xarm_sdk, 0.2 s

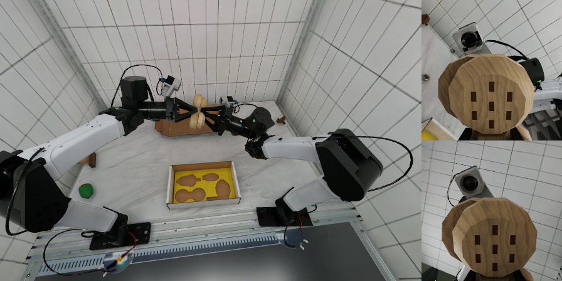R 274 -24 318, 30 91 28, 24 21 -95, 28. L 278 9 327, 4 -99 -14, -60 -14 79, 28. Camera -164 -1 675, 66 -7 -75, -11 -99 0
right.set_servo_cartesian([274.0, -24.2, 317.9, -73.6, -9.0, -20.9])
right.set_gripper_position(255)
left.set_servo_cartesian([278.4, 9.4, 326.7, 100.3, -36.9, -3.7])
left.set_gripper_position(254)

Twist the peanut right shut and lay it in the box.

right.set_servo_cartesian([271.7, -26.0, 318.6, -72.0, -13.2, -22.3])
right.set_gripper_position(156)
left.set_servo_cartesian([276.2, 8.7, 327.3, 102.6, -22.0, -0.2])
left.set_gripper_position(157)
